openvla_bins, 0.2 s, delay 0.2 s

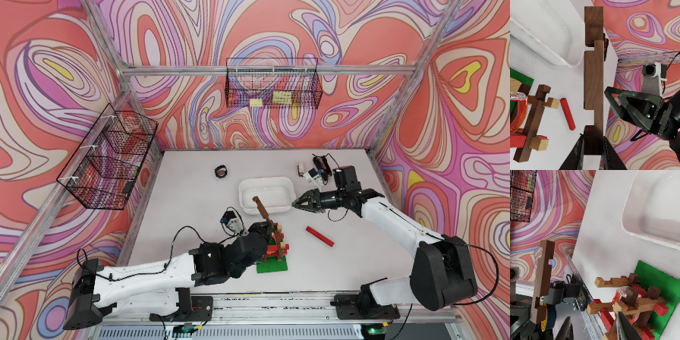R 145 120 780, -91 19 37, 42 31 85, 34. L 36 175 692, 48 -32 82, 43 -73 -54, 15. Camera 885, 0 -64 -77

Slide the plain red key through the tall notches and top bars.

143 139 131 144 135 119 99 128 132 128 125 116 143 0
